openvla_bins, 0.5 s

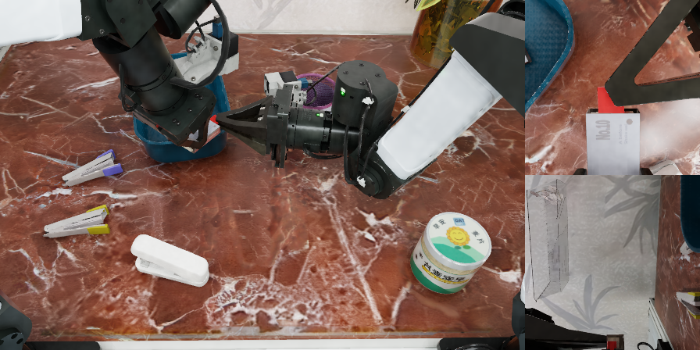R -51 -75 612, -99 -13 10, -1 66 75, 3. L -94 -53 579, 19 42 88, 77 49 -40, 30. Camera 571, 2 -65 -76

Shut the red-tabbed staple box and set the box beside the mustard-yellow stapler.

128 129 127 128 128 128 59 128 128 129 128 128 128 76
